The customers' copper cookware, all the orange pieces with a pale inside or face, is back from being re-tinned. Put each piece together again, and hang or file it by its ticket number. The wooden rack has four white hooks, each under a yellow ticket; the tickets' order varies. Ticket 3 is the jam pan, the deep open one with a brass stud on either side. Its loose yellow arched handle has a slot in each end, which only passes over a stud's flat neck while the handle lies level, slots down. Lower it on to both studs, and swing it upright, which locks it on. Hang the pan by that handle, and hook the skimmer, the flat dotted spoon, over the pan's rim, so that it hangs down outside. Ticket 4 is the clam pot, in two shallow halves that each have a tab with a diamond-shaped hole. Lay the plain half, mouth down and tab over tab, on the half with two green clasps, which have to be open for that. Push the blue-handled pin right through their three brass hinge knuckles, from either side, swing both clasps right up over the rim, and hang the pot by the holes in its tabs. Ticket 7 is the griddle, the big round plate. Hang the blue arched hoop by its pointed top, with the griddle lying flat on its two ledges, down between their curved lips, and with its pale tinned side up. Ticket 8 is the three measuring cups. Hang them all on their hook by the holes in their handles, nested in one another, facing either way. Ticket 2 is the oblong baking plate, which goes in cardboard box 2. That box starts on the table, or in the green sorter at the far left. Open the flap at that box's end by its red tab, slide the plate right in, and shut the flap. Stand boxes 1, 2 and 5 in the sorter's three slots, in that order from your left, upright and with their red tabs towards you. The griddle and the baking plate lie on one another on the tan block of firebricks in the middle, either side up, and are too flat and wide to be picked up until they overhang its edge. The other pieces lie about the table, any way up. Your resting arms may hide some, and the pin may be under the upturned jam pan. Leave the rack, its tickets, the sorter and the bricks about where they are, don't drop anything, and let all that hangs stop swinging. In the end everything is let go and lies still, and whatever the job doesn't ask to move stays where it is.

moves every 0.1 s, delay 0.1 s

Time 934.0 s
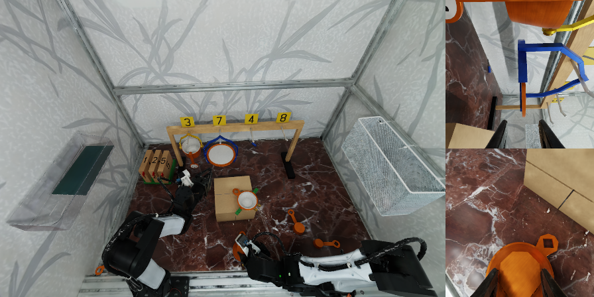C549 R516710296449567554569495572041 L482674365544501590503400500033

R471468506504498518490
R472468504503498518490
R472468504503499518490
R472468504503499518490
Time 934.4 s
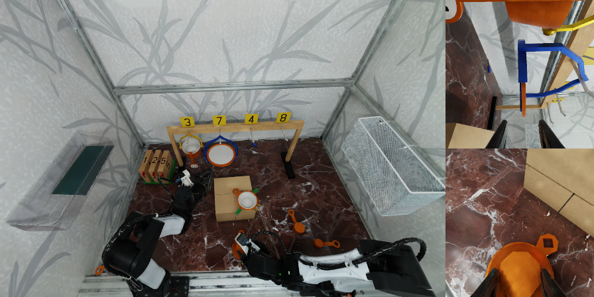C549 R515710297448566554569496572041 L482674365544501590503400500033

R472468504503499518490
R473468504503499517490
R474468504503500517490
R475469505503500517490
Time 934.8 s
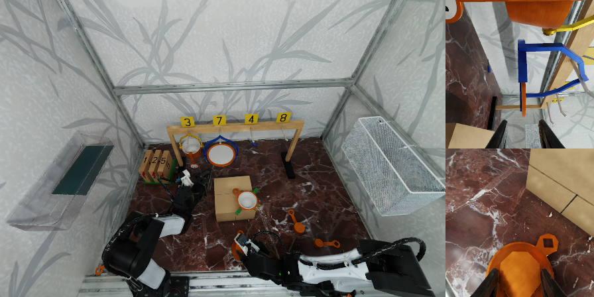C549 R514710296446566553567496574041 L482674365544501590503400500033

R477469505503501517490
R478471505503501515490
R482475504502501513490
R486479504502501511490
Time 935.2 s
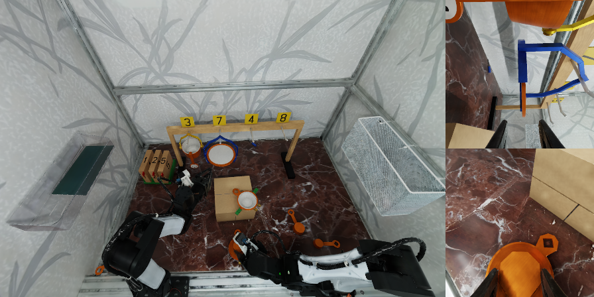C549 R511706297441561553567500574041 L482674365544501590503400500033

R491485503502501508490
R495490502501501505490
R498494502501501503490
R500496502
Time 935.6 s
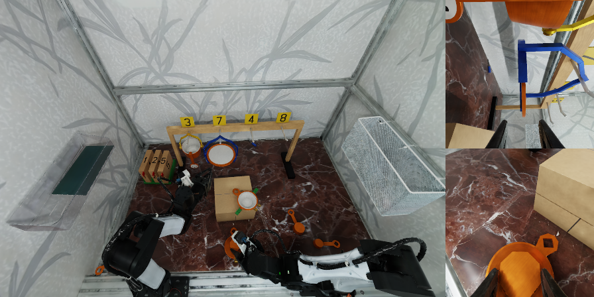C549 R508703297438557554567504574041 L482674365544501590503400500033

R501498501
R501500501
R501501501
R501502500
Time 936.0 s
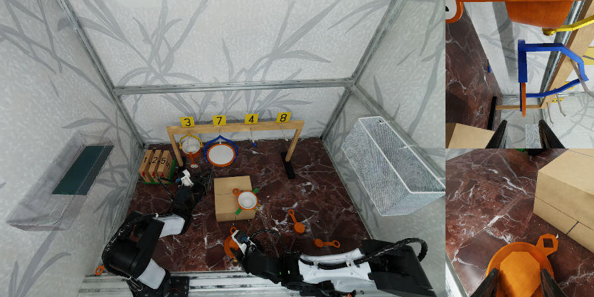C549 R508702297437556554568505573041 L482674365544501590503400500033

R501502500
R501502500
R501502500
R501502500
R501502500
R501502500
R501509500499500498490
R501514500498500497490
R501515499498500496490
R500517499498500497490
R499515498
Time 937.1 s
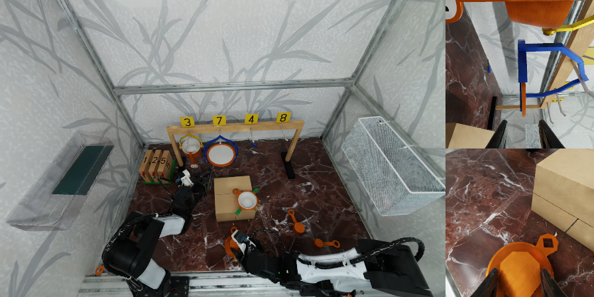C549 R508705298439558555569503573041 L482674365544501590503400500033

R499515498
R500514498
R501512498
R503515497
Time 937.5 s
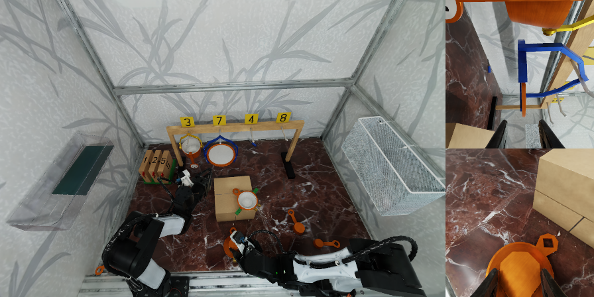C549 R507706298439557555569503573041 L482674365544501590503400500033

R504517497
R505517497
R505514497
R505510497
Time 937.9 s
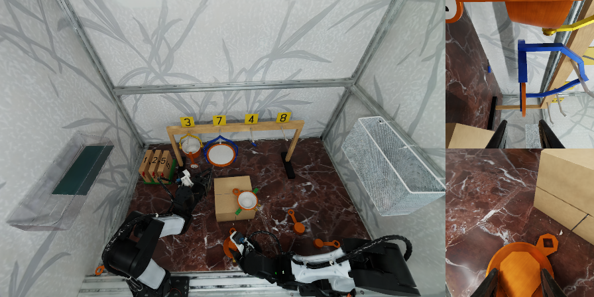C549 R507708298439557555569503573041 L482674365544501590503400500033

R505509497
R505510497
R505510497
R502506498
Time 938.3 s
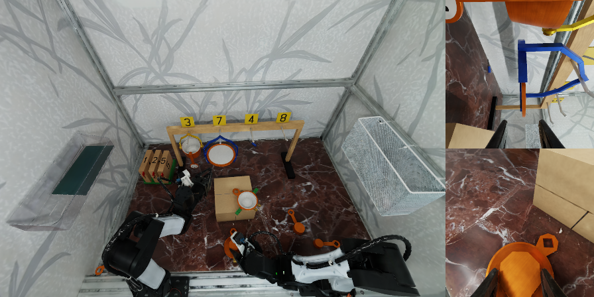C549 R508710298440558555569503573041 L482674365544501590503400500033

R501503498
hold
hold
hold
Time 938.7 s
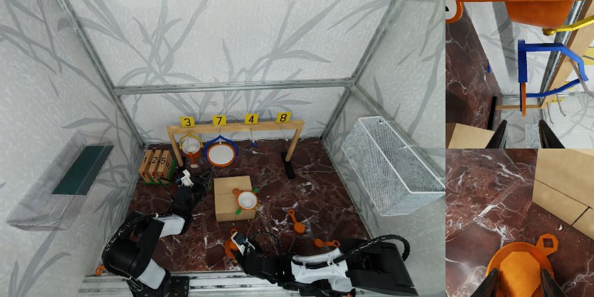C549 R508710298440558555569503573041 L482674365544501590503400500033

R500501499500500500517 L504501490501504505540
R500501499500500500517 L507502481501507510540
R501501500500500499516 L507504472501510515521
R502503500 L505505469502512518500
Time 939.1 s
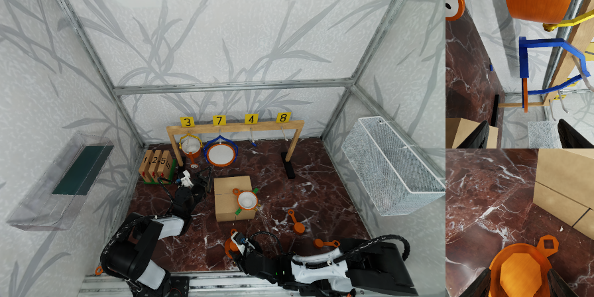C549 R508710298439557555569505572056 L483674362547503588509400499073

R503504500 L505508467502513520500
R502503500 L506514466500514522500
R512496491 L504517466499514522500
R522489482 L503517467499514523500
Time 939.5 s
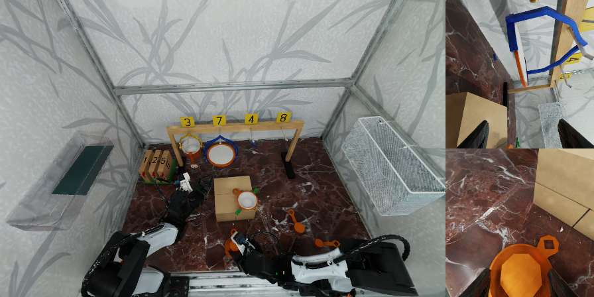C549 R508710298439558554569504572057 L484673352557509582525403493073

R521486483 L502518475499510518500
R528484497 L502520474498510518500
R537489511502504498500 L502521472498511519500
R536494513502504497500 L502517474498510517500
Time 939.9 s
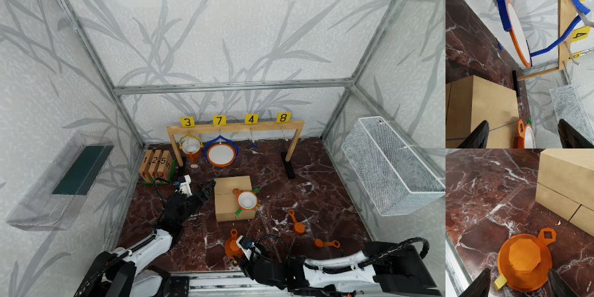C549 R515704294437557553568506573057 L485675345562518576540409489073

R534497520502504497500 L502515473499511517500
R531502525503502496500 L502518472498511518500
R530505526503501496500 L501518472497511517500
R528503524503499497500 L501515472498511517500
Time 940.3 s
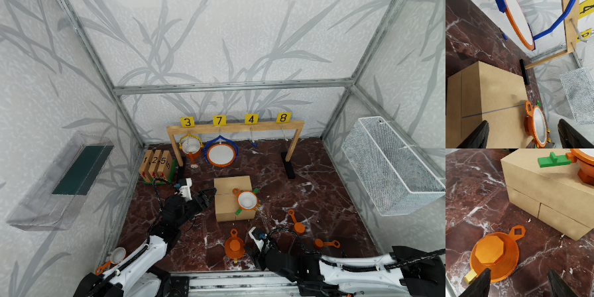C549 R526703303442556560574505567057 L484676338565526571552416484073

R525500524503497498500 L502514472498511517500
R527499526503497499500 L503512472499512517500
R517499516503495499500 L502507479499509513500
R514498515503494499479 L502505480500509512500
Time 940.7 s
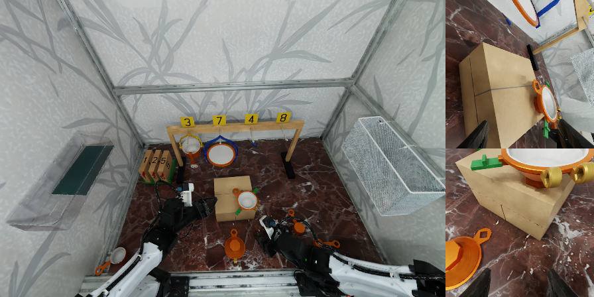C549 R537703314447555564579504562057 L484679331567537565562424480073

R513496518503493499479 L503505479500509513500
R520492527503496500488 L504504476501510514500
R512491519504495501500 L503501482501508511500
R507489519504493501500 L501503483501507512500
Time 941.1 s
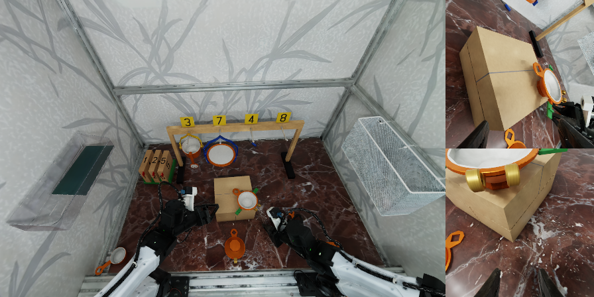C549 R545704322450557566581503559037 L486680325568544559567431474073

R506487524505493502500 L501505482500507514500
R513485534506495502500 L503504479501509515500
R504482526507494503500 L501502485501506511500
R499480528509493503500 L500504485501506512500
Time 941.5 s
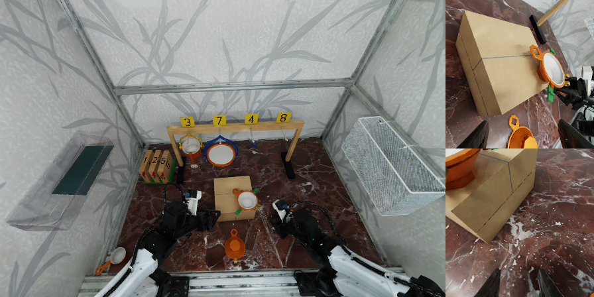C549 R552706330452559565582504557036 L487681320568551553572439468073

R499480533510493503500 L501507483501506513500
R506484543509496503500 L504505481502508514500
R505486548509497503500 L505505481503508515500
R500485548510495503500 L505506482503508515500
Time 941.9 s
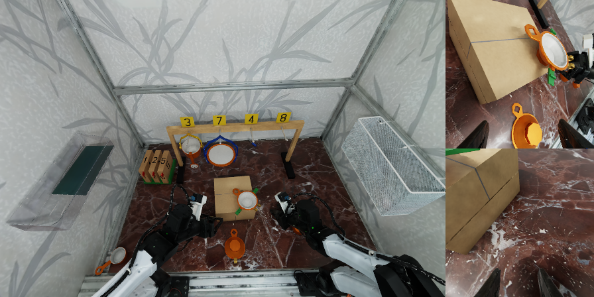C549 R555708339452559565582505557036 L489684314565559547576447461073

R497484551511495502500 L505507482503507516500
R496483538511495502500 L502506489502504513500
R494484538510496502500 L502507490501504513500
R494487541509497501500 L503508489502505513500
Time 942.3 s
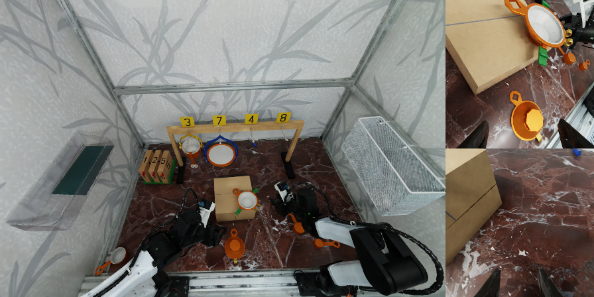C549 R556708351450556566582504557036 L492686309561566543578457454073

R494491549507498501500 L507509485502507515500
R496490539507498501500 L504506489502505512500
R496489537507498501500 L504505490502504512500
R495490539506498500500 L504506490503504513500
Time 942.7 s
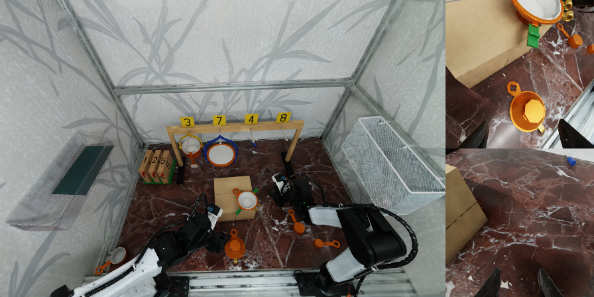C549 R555709363451555568582504557036 L495689304557573538578467448073

R495492548505499500500 L507508485502506514500
R496492537505499500500 L503506490502504511500
R498494535503499500500 L502506491502504512500
R498497536 L503507490503504513500
